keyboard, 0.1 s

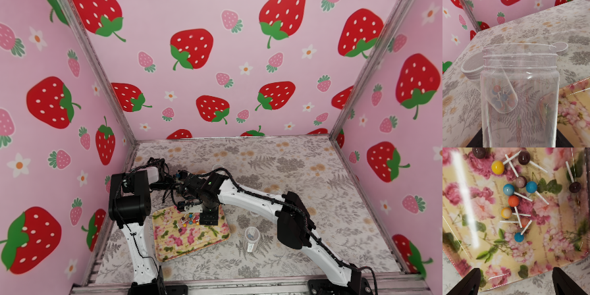R -69 786 359, -13 99 9, 0 -9 100, 74. L -124 775 498, 95 28 15, 6 30 -95, 54. Camera 866, -2 74 68, 100 2 0

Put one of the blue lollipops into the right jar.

R> a5 f7 w3 e1 x41 L> x40
